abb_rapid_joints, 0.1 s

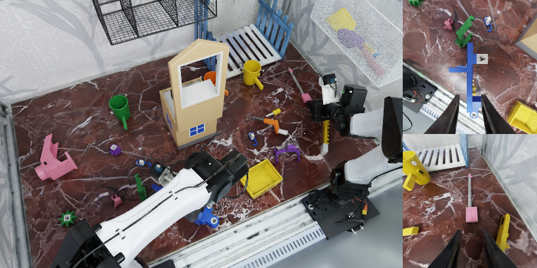R joints -31 80 16 26 -17 -12, 303 -428 40, 80 -14 -58, -18 -98 -1, 36. L joints -70 82 65 -79 -22 -106, 132 125 135, 32 21 -93, 57 -82 1, 37. Camera -105 181 857, 47 -21 -86, -40 -92 0
T_ROB_R: MoveAbsJ [-30.9,80.2,16.1,26.2,-17.0,-12.3], vmax, fine, tool0;
T_ROB_R: g_MoveTo 36.2;
T_ROB_L: MoveAbsJ [-69.5,81.8,64.9,-78.8,-21.5,-106.5], vmax, fine, tool0;
T_ROB_L: g_MoveTo 37.1;

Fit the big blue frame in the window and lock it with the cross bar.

T_ROB_R: MoveAbsJ [-31.4,81.1,15.1,28.2,-17.9,-13.4], vmax, fine, tool0;
T_ROB_R: g_MoveTo 36.3;
T_ROB_L: MoveAbsJ [-69.4,81.8,64.9,-78.9,-21.5,-105.8], vmax, fine, tool0;
T_ROB_L: g_MoveTo 36.6;
